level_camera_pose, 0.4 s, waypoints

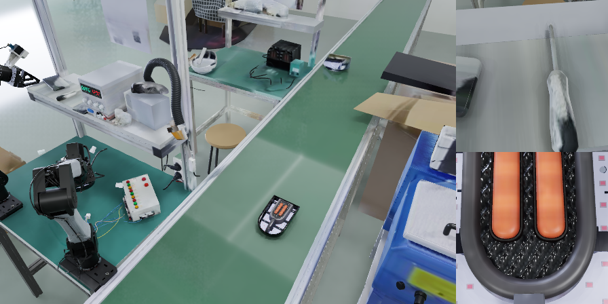R -589 904 992, -34 76 55, 86 1 51, 29. L -761 563 1207, 54 52 66, 77 0 -64, 47. Camera 1018, 0 60 80, 100 -1 0
R353726498466576555586501551029 L310641552554552566577500436047

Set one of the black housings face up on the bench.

R342735504454570555577500564000 L310641552554552566577500436048
